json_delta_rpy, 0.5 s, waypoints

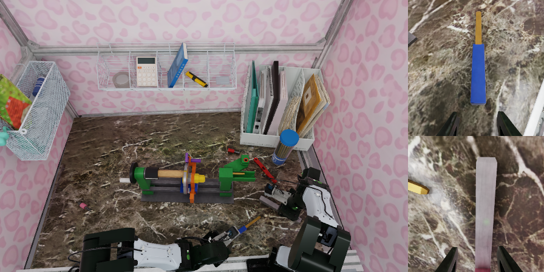R 198 -371 42, 10 17 -98, 80 -59 -2, 44. L 96 -139 25, 39 -62 -68, -86 -51 -2, 42. Camera -88 -45 979, 57 -3 -82, -5 -100 0

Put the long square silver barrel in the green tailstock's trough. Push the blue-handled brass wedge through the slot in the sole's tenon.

{"right": {"position": {"x": 10.6, "y": 2.2, "z": -18.4}, "rotation": {"roll": -0.5, "pitch": -1.5, "yaw": 0.0}, "grip": 0.48}, "left": {"position": {"x": 11.7, "y": -19.5, "z": -2.4}, "rotation": {"roll": -2.4, "pitch": -0.6, "yaw": 0.0}}}
